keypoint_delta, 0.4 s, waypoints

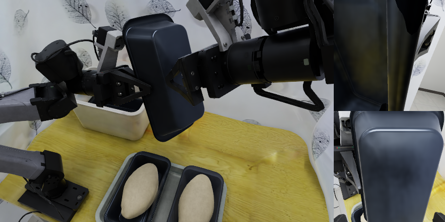R 42 217 318, -60 53 61, 74 8 66, 91. L -39 267 331, 88 -23 -41, -47 -30 -83, 7. Camera 692, 0 70 71, 100 0 0

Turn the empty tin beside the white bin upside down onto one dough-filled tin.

R499500501498503497505502502 L497493499503504506496499494
